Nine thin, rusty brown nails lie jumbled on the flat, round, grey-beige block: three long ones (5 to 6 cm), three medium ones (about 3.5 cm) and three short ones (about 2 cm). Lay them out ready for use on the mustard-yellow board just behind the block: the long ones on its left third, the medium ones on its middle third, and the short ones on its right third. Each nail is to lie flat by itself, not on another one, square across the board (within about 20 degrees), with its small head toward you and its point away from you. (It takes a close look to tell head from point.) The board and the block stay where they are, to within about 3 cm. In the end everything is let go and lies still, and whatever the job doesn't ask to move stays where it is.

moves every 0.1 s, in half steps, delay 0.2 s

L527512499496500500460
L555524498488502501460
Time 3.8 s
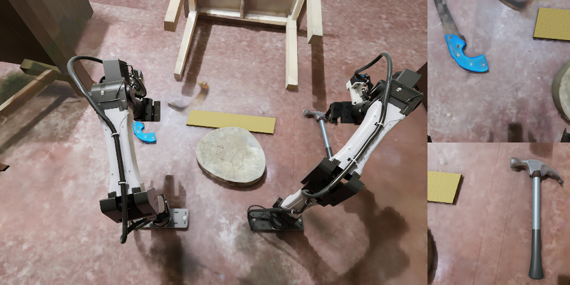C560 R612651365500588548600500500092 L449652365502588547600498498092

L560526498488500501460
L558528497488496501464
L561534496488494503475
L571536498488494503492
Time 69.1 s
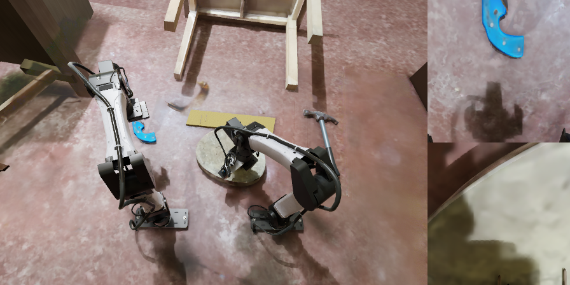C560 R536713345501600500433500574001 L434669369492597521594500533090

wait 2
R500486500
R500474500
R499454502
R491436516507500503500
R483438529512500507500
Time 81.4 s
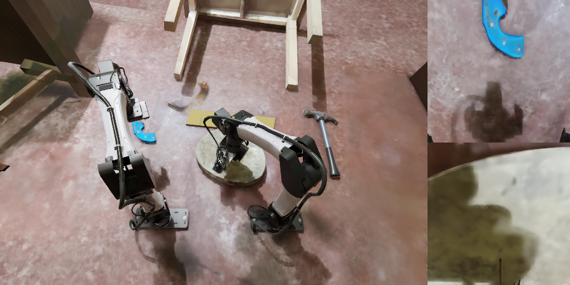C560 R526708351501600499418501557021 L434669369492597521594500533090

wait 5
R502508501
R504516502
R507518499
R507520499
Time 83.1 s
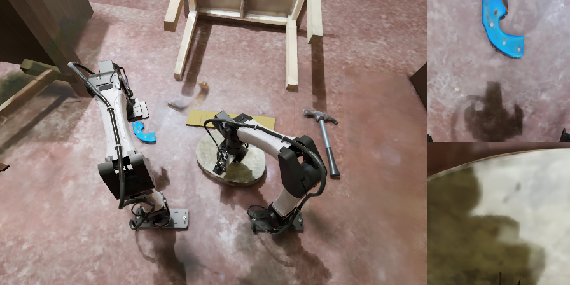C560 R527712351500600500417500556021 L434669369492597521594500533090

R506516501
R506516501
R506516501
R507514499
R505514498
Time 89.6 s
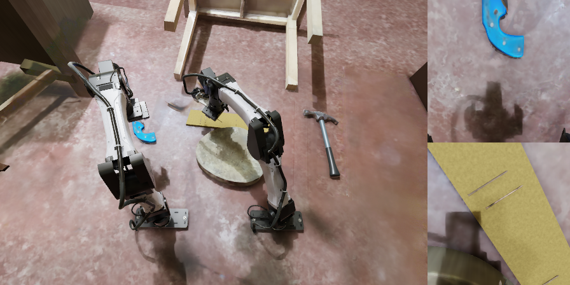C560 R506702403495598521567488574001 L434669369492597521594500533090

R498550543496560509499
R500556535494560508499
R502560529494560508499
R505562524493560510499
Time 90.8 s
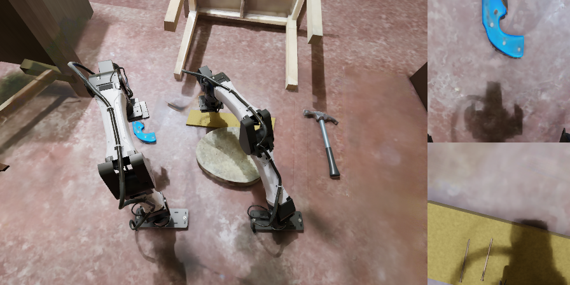C560 R503711413493597525600505508001 L434669369492597521594500533090

R514562498491528500499
R514562498492522499499
R516560494491514496499
R517552497492508494499
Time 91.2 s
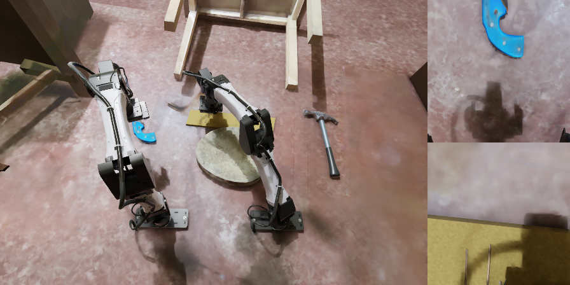C560 R503713413493597525600508496001 L434669369492597521594500533090

R514548498492504494499
R514548498493504495499
R514548498493504495499
R515546496492502494499
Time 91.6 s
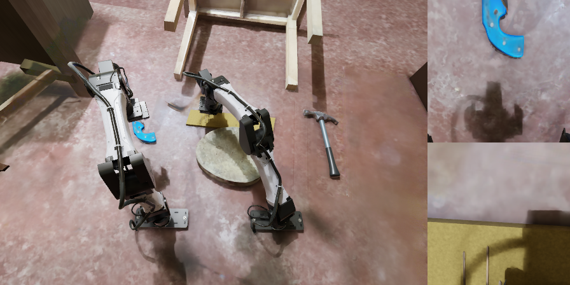C560 R503714413493597525599509493001 L434669369492597521594500533090

R512532497493502495499
R507516499
R503504499
hold
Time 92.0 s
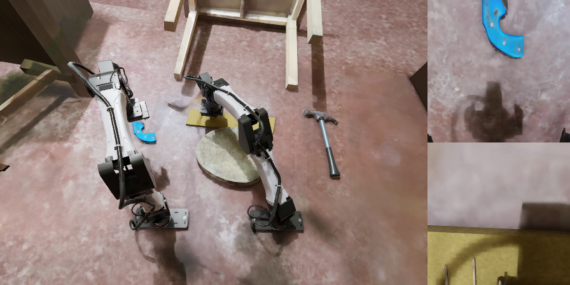C560 R505720412496598522599506492001 L434669369492597521594500533090

hold
R498498499500500500517
R500498500500500500517
R498498499500498500512
hold
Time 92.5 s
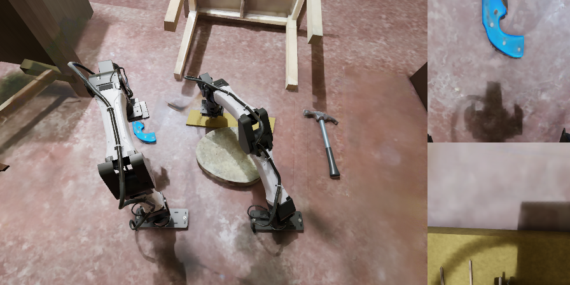C560 R505720412496598522599506492017 L434669369492597521594500533090

hold
hold
R497486501501494498500
R497474503502488496500
R495466507502476495500
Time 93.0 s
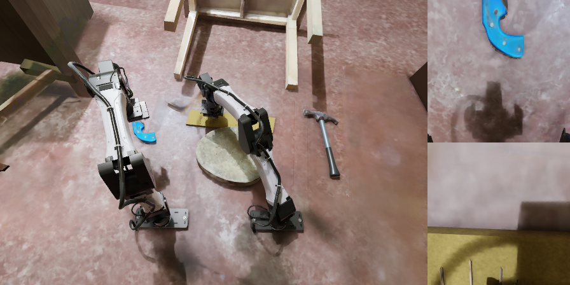C560 R505720412496598521599506492018 L434669369492597521594500533090

R493460512507464494500
R495460507508454492500
R498460499505446489500
R501450492505442489500
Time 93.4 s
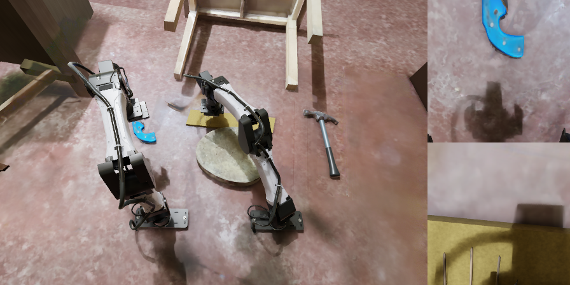C560 R506717411498598519600501507018 L434669369492597521594500533090

R504438491507440490500
R509432480506440492506
R514422469508438492506
R520416459507438494500
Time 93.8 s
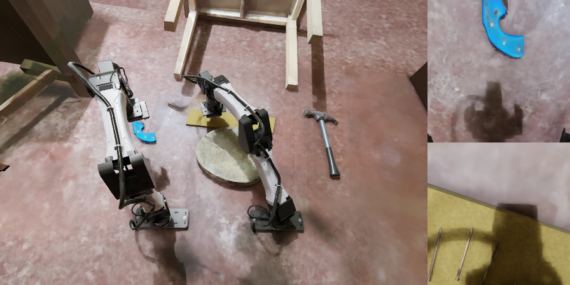C560 R507716408500599515595495530020 L434669369492597521594500533090

R523416453507438494500
R524426451506438496500
R524438450504438495500
R524446450503438497500
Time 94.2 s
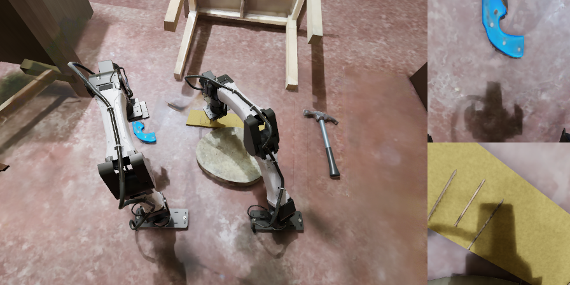C560 R512709400501599513583492555023 L434669369492597521594500533090

R524450451503438499500
R524452451503438499500
R524454451502438501500
R523456449502438501500
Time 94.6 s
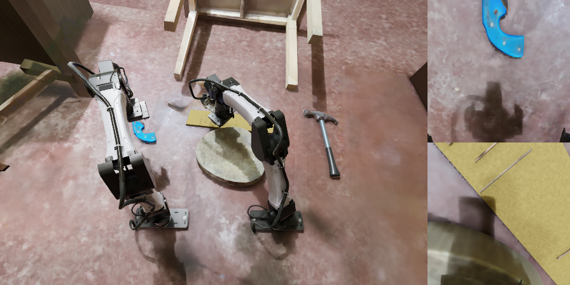C560 R519706389504599509561490579023 L434669369492597521594500533090

R523460449501438503500
R521464448501438503500
R521466448500438504500
R520470445500438504500
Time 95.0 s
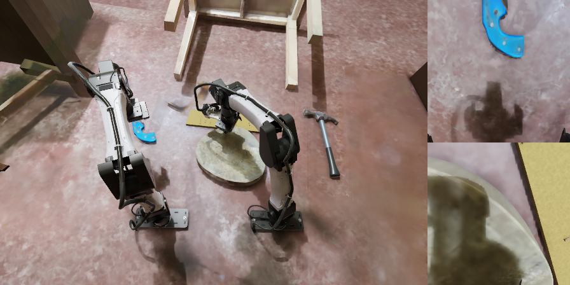C560 R524704380505600506536492593023 L434669369492597521594500533090

R520472445499436506500
R520476445499436506500
R519480447499438506500
R517482451499438506500
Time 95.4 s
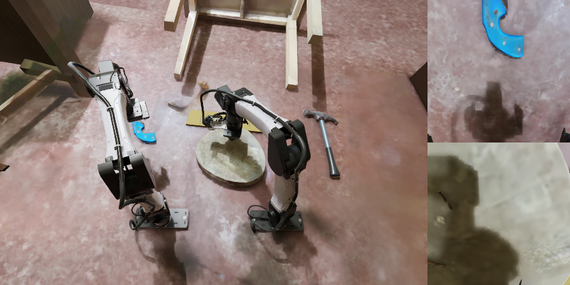C560 R529704372506600504512496599023 L434669369492597521594500533090

R516484454499438508500
R514486458499438508500
R511488459499438508500
R510490463500436509500
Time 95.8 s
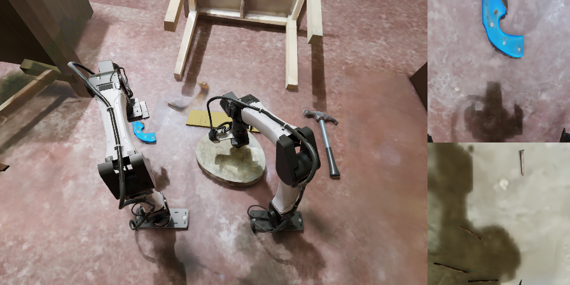C560 R534704364506600501484500599023 L434669369492597521594500533090

R508492466500436509500
R507494470500438511500
R503496473498440510500
R497492481500454509500
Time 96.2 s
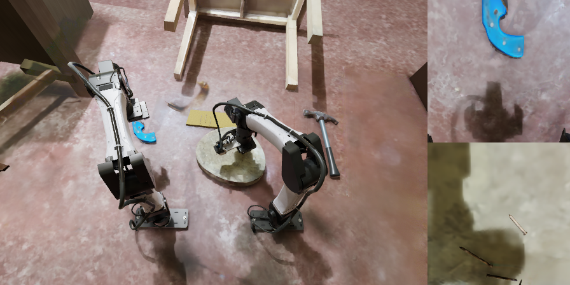C560 R537705358506600499456504590023 L434669369492597521594500533090

R496492485502458510500
R495494487502460510500
R496496485502458510500
R495498487502456510500
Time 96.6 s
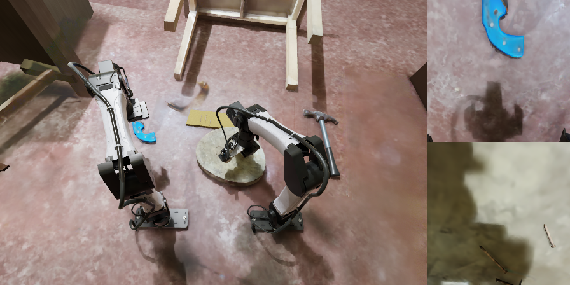C560 R539707355506600498439506579023 L434669369492597521594500533090

R494500489501454512500
R493498490501458512500
R492494494502470510500
R491488496502480510500
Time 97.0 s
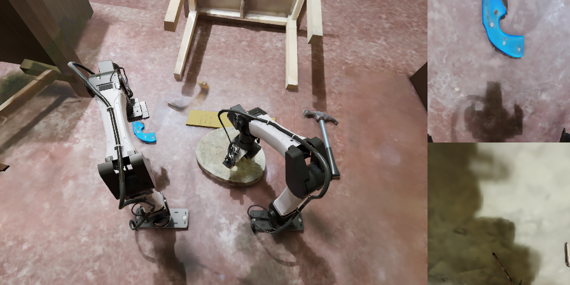C560 R540709354506600497424506564023 L434669369492597521594500533090

R490486498504488511500
R490486498504492511500
R490486498502494510500
R490486498502496510500
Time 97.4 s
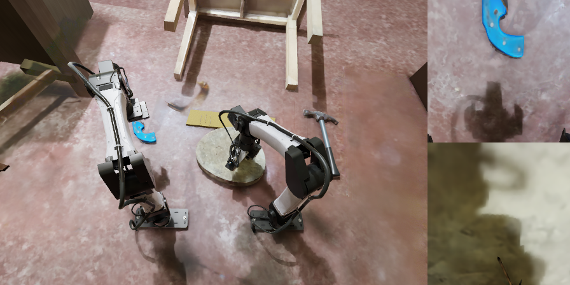C560 R540709354506600497421506560023 L434669369492597521594500533090

R492488499503498508500
R494492499
hold
hold
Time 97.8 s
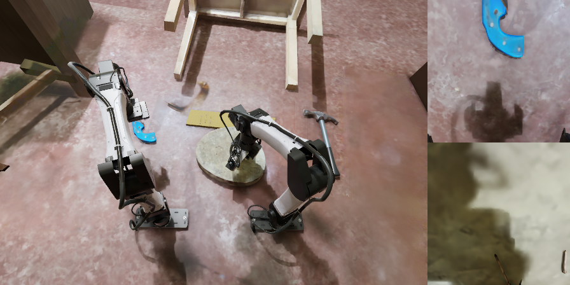C560 R539707353502600499419502559023 L434669369492597521594500533090

hold
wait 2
R502512501
R504520502
R505518498
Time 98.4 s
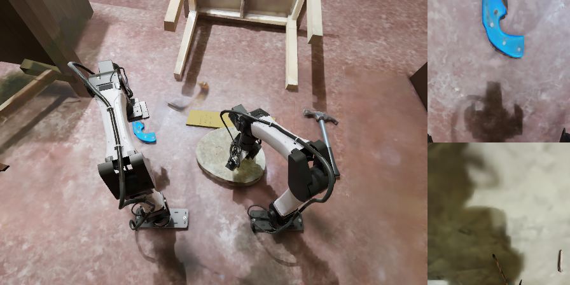C560 R538708354501600499419501559023 L434669369492597521594500533090

R505518498
R503518499
R503518499
R503518499
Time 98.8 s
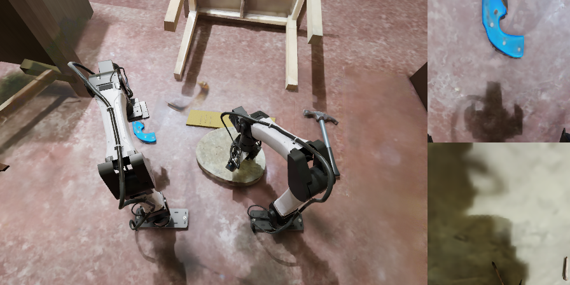C560 R539710354501600500420500559023 L434669369492597521594500533090

R503520499
R503522497
R503518497
R503514497495500496500
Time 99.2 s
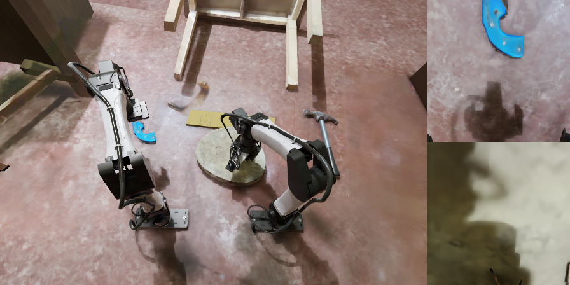C560 R539712354500600501420500559023 L434669369492597521594500533090

R503512499
R503512499
R503512499
R503512499
R503508499
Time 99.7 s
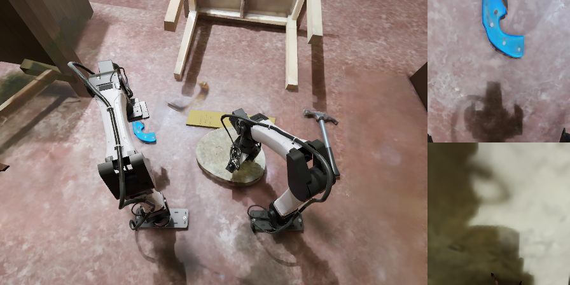C560 R539713354500600500420500559023 L434669369492597521594500533090

R503506499
R503506499
R503506499
R503506499
R502506501
R502506501
R503506499
R503506499
R503506499
R502506501
R503506499497500497477
R502506501497500497477
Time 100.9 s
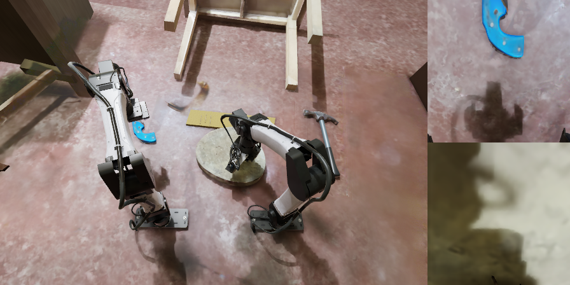C560 R539713354500600500420500559015 L434669369492597521594500533090

R503508497497500497494
R504508495
R504508495
R504508495
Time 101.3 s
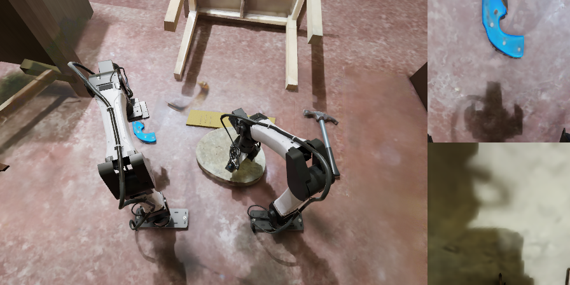C560 R538713354500600500419499559001 L434669369492597521594500533090

R504496495
R504484495
R503464499
R502444501
R494448515508500501500
R490460522511500505500
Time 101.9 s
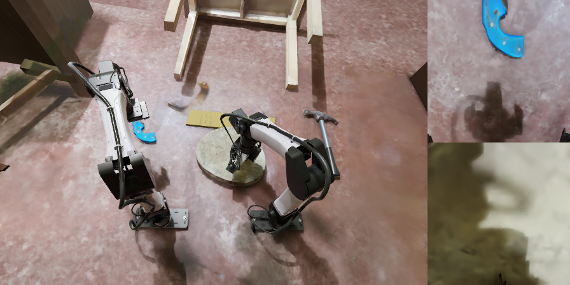C560 R540710352503600495419505559001 L434669369492597521594500533090

R494472515509500504500
R494472515509500504500
R494472513509500504500
R494472515509500504500
R495476511507500503500
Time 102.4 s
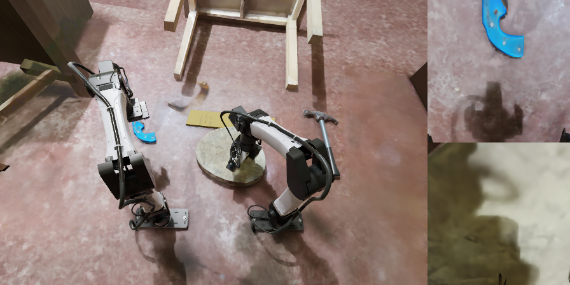C560 R539708353502600496419504559001 L434669369492597521594500533090

R497482507505500502500
R498488504
R501494503
hold
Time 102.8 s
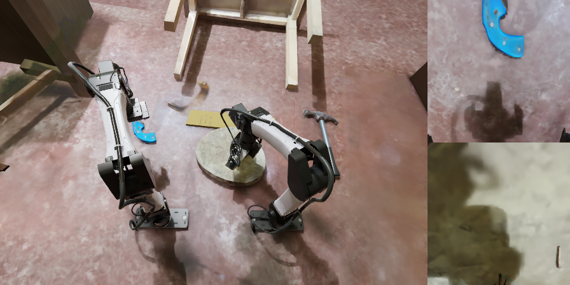C560 R539706354501600499419502559001 L434669369492597521594500533090

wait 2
R499500513503518499500
R497500523503534499500
R495502535501550498500
R495508541498558499500
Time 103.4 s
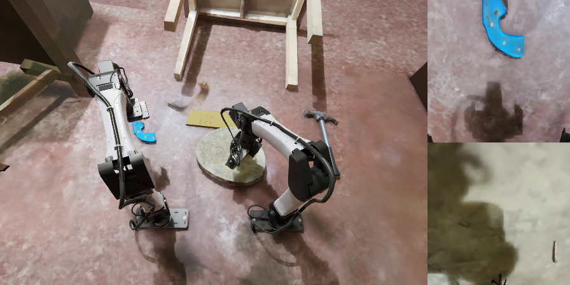C560 R538705355500600501422500563001 L434669369492597521594500533090

R494518543495562498500
R493520545495564498500
R492518549495564498500
R493518550494564499500
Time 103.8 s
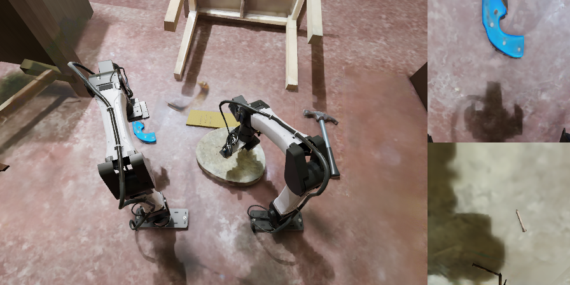C560 R536703364500600503445498583001 L434669369492597521594500533090

R493518550494564499499
R494520548494564499500
R492522549494564499500
R492522549494566499500
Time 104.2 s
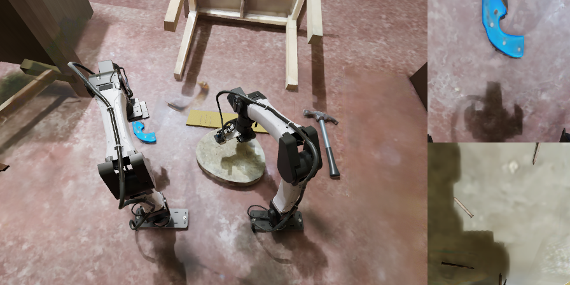C560 R535703372500600503468497595001 L434669369492597521594500533090

R492522549494566499500
R492522549496566500500
R492524549496564500500
R492526549494564499500
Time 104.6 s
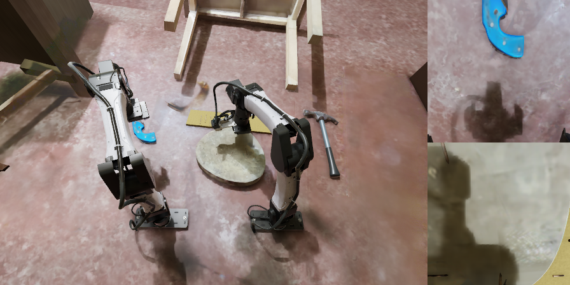C560 R533703382500600503501497600001 L434669369492597521594500533090

R493526551494566499500
R493528551494566499499
R493528551496566500500
R493528551496566500500
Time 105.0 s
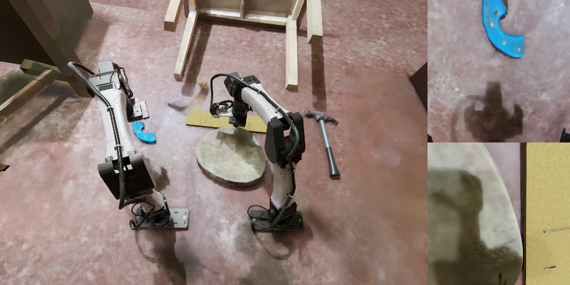C560 R531703391500600504530497595001 L434669369492597521594500533090

R493530550496566500500
R492534549496566500500
R493542545494566499500
R493548541493564501499
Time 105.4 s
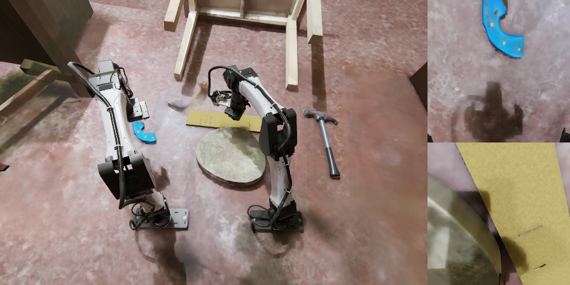C560 R530702399500600505553496584001 L434669369492597521594500533090

R496556533493564501500
R497558527493566501500
R498560519493566501500
R498562514493566501500
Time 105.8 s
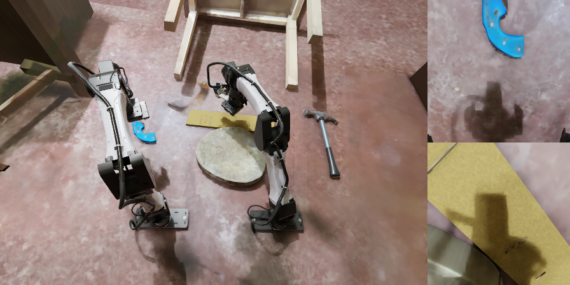C560 R529706405500600505576497565001 L434669369492597521594500533090

R499564508493566501500
R498564510495566502499
R500566504493566501500
R502572495489564500500
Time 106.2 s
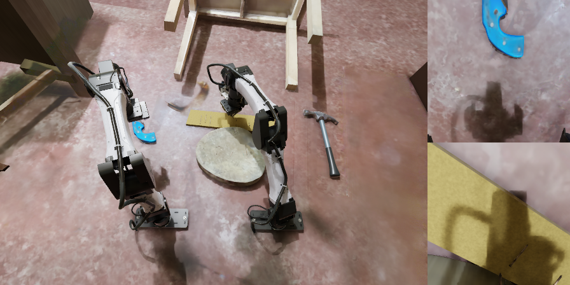C560 R528709407500600505591498540001 L434669369492597521594500533090

R505572489487548499499
R506572487487546499500
R505568489487546499500
R505564489487544499500
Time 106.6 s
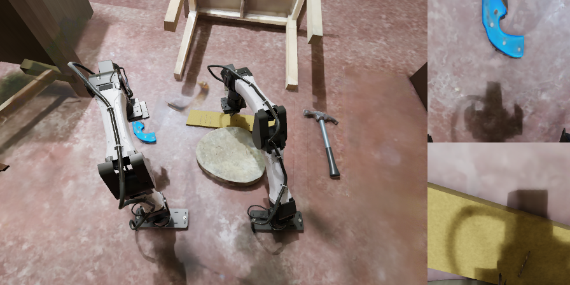C560 R528712408499600506599500517001 L434669369492597521594500533090

R505566489490538498500
R505570489490532498500
R506566485488524497500
R506554487488518497500
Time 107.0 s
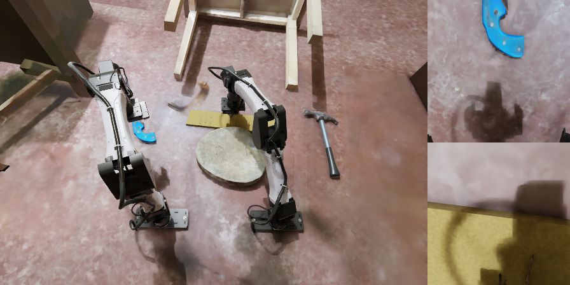C560 R528715408499600505600501499001 L434669369492597521594500533090

R506550487490512498500
R505550489490508498500
R506548487488506497500
R505546489490506498500
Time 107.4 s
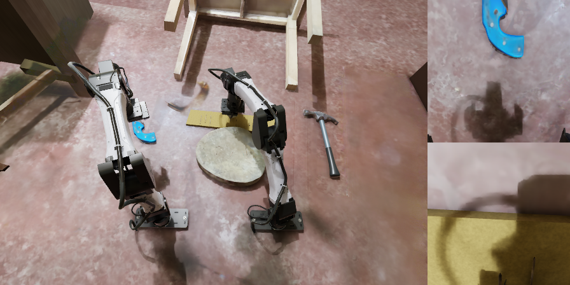C560 R528716408500600505600501494001 L434669369492597521594500533090

R505542489491504496500
R503530493495502498500
R502512496
hold
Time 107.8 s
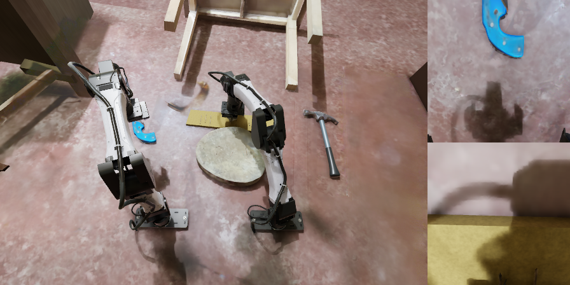C560 R529722407501600501600499492001 L434669369492597521594500533090

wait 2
R500500500500500500521
R500500500500500500521
R498498499500500500513
R492500499
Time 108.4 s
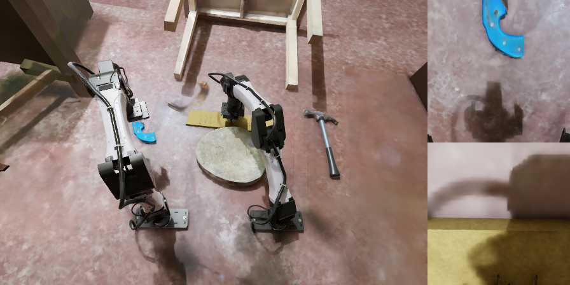C560 R530722407502600501600498491021 L434669369492597521594500533091

R490500498
R492500499
R493488501
R494476504499496502500
R494458504
R495442507502492501500
R500420496504490502500
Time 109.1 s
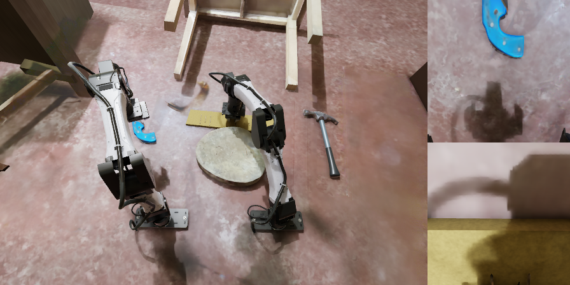C560 R530720407502600500600498491021 L434669369492597521594500533091

R503406484504486502500
R511396455505486502500
R516378439513484506500
R521384422513484506500
